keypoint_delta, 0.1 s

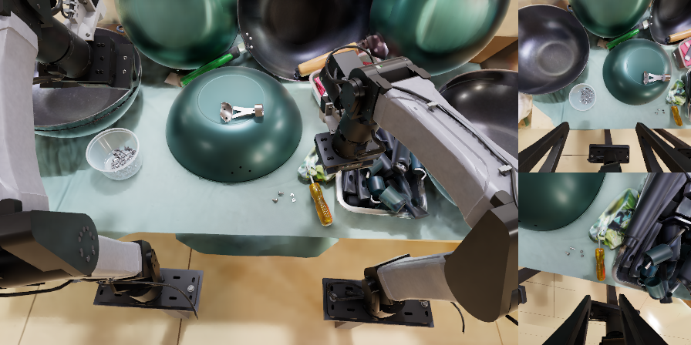R 149 560 336, -2 100 8, 98 1 21, 40. L -259 400 415, 4 88 47, 100 -2 -5, 92. Camera 711, -1 86 50, 100 1 0

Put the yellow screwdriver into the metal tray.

R484535502509501486500500486
